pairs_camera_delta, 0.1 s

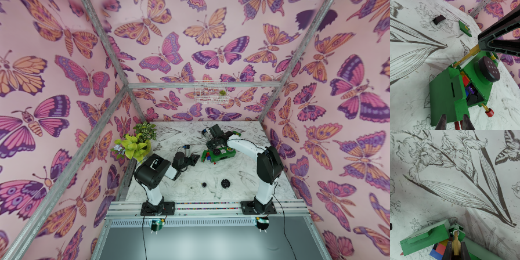R 98 113 902, -34 29 89, 70 -55 45, 10. L 21 192 894, 76 -24 61, 61 -6 -79, 17. Camera 889, 0 -65 -76

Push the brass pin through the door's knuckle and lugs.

R: position x=-1 y=+3 z=+3 rotation rx=-0.5 ry=-0.4 rz=+0.4 grip=-3 | L: rotation rx=+0.0 ry=+0.1 rz=+0.1 grip=+1
